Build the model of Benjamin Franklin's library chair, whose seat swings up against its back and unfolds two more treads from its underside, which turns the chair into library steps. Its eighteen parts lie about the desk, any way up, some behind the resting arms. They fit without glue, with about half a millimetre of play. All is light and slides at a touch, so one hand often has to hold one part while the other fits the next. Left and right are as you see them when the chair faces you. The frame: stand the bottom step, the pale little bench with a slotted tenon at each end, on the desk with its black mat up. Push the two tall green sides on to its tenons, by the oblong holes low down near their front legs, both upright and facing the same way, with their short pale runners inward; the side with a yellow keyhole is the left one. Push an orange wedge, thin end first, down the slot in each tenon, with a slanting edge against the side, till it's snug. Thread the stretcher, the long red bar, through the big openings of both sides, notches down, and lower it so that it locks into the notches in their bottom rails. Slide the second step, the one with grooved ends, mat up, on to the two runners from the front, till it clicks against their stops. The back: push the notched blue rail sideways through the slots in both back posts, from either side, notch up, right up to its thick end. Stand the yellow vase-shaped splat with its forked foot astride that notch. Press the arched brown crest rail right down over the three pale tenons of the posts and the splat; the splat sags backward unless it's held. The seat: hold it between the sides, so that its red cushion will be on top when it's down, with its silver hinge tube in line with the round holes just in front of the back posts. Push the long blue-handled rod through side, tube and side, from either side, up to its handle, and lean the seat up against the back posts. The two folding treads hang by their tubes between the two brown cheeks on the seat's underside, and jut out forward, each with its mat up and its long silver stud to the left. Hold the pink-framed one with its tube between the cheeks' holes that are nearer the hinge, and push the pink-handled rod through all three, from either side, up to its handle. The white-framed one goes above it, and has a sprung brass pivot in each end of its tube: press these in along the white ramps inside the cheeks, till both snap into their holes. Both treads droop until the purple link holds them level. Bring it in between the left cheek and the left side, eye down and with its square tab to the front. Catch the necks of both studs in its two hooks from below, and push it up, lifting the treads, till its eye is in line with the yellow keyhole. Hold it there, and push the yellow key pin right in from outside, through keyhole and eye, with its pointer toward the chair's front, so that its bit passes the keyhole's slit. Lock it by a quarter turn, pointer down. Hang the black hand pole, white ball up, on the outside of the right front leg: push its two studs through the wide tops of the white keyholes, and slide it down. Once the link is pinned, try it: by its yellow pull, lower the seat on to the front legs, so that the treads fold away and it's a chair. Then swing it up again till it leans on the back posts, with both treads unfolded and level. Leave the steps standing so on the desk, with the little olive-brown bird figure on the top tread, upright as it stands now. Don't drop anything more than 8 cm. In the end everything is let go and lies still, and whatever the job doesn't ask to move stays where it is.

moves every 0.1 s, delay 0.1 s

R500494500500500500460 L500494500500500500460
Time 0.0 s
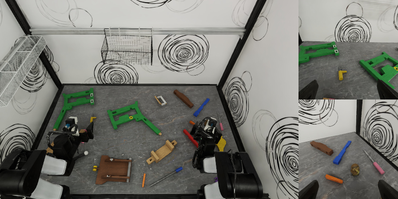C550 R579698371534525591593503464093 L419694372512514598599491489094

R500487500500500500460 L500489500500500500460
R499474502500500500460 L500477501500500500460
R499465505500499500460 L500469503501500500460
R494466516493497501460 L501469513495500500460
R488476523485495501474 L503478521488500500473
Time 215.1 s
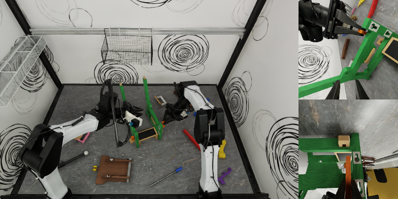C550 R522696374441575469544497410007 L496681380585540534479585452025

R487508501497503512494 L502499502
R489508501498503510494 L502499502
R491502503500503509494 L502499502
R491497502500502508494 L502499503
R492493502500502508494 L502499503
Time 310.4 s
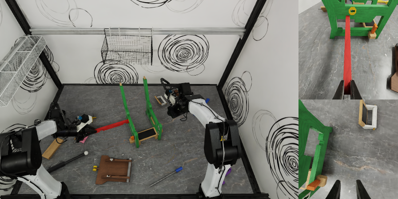C550 R533698390470588538584506554024 L435704365582550529535497406012

L513505513500497504490
L514505514500497505490
L514504515501497505490
L514504515501496505490
L513504516502496504490
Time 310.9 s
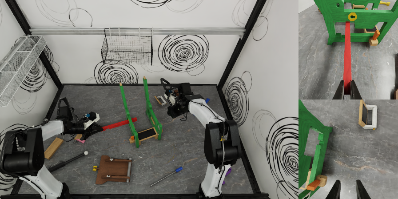C550 R533698390470588538584506554024 L443704368582551527534495406012

L513505516502496504490
L512505516502496504490
L511506516502496504490
L507507515501496504490
L505508515501496504490
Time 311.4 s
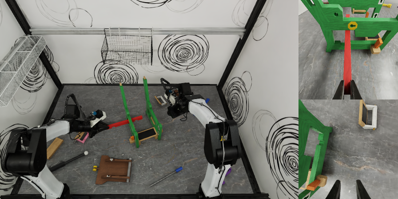C550 R533698390470588538584506554024 L451703371582551527534496406012

L504508514501496504490
L504508515502496504490
L503508515502496504490
L503509515502497504490
L503509515502497504490
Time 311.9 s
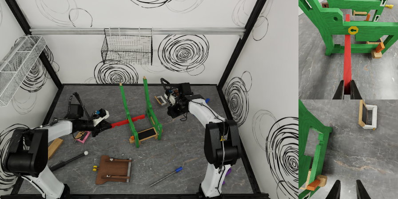C550 R533698390470588538584506554024 L454703372581551528535495406012

L501508514502497504490
L499507514502497504490
L497506515503497504490
L497506514503497504490
L497506514503497504490
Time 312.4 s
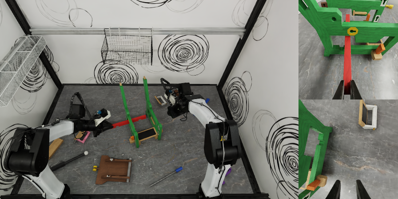C550 R533698390470588538584506554024 L455703372581552527535494406012

L497506514503497504490
L497506514503497504490
L497506514503497504490
L497505512503498503490
L497504510502498502490
L497504510502498502490
L498503509502498502490
